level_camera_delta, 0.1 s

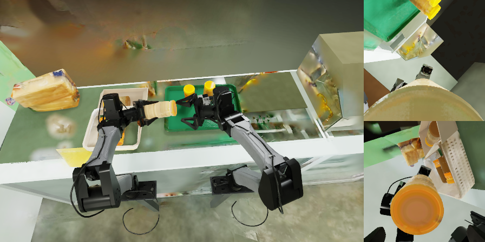R -14 661 433, -91 30 27, 20 91 -35, 90. L -121 673 454, 89 22 41, -15 -71 69, 58. Camera 897, -2 86 50, 100 2 0

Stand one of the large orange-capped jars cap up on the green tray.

R470496522505505504501 L504484495507505498489
